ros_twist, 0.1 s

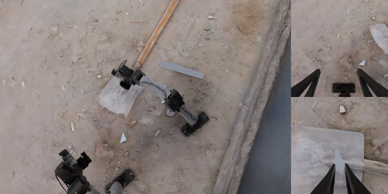R 504 -84 90, 22 40 -89, 44 -86 -28, 24. L 279 358 308, 48 -1 -87, 1 -100 1, 92. Camera 202 -43 1484, 10 -8 -99, -60 -80 0

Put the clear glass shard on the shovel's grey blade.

right_twist: {linear: {x: 0.020, y: 0.039, z: -0.051}, angular: {x: 0.00, y: 0.00, z: 0.00}}
right_gripper: {position: 0.008}
left_twist: {linear: {x: 0.000, y: 0.000, z: 0.000}, angular: {x: 0.00, y: 0.00, z: 0.00}}
left_gripper: {position: 0.092}
